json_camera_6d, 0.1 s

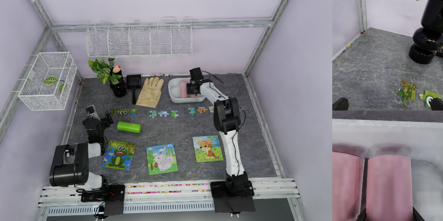R 169 -134 1183, -4 -2 100, 100 -8 4, 38. L -364 22 998, -26 -62 74, 95 -30 7, 92. Camera 970, 0 -53 -85
{"right": {"position": [0.169, -0.134, 1.183], "rotation": [-0.076, -0.997, -0.026, 0.996, -0.077, 0.041], "gripper": 0.038}, "left": {"position": [-0.364, 0.022, 0.998], "rotation": [-0.180, -0.723, -0.667, 0.950, -0.304, 0.073], "gripper": 0.092}}

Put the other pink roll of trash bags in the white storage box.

{"right": {"position": [0.169, -0.134, 1.183], "rotation": [-0.076, -0.997, -0.026, 0.996, -0.077, 0.041], "gripper": 0.030}, "left": {"position": [-0.364, 0.022, 0.998], "rotation": [-0.180, -0.723, -0.667, 0.950, -0.304, 0.073], "gripper": 0.092}}
